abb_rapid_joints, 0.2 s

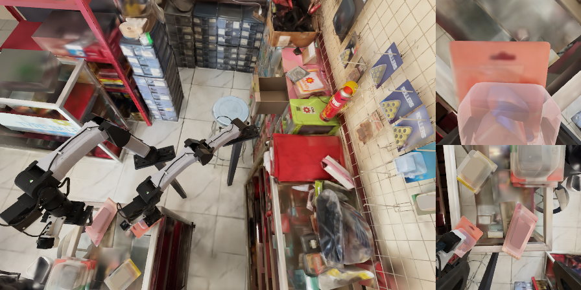R joints -46 99 110 -83 -8 -25, 273 -480 535, 31 -11 -94, -35 -94 0, 92. L joints -61 158 157 -67 3 0, 284 -301 324, 14 -34 -93, -89 -46 4, 73. Camera 466 -26 1313, -39 11 -91, 28 96 0
T_ROB_R: MoveAbsJ [-46.2,99.5,110.1,-82.6,-7.8,-24.7], vmax, fine, tool0;
T_ROB_R: g_MoveTo 92.0;
T_ROB_L: MoveAbsJ [-61.0,158.4,157.2,-66.8,2.6,0.1], vmax, fine, tool0;
T_ROB_L: g_MoveTo 72.9;

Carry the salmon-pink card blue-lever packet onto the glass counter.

T_ROB_L: MoveAbsJ [-61.7,159.0,157.0,-66.9,0.5,-0.9], vmax, fine, tool0;
T_ROB_L: g_MoveTo 67.9;
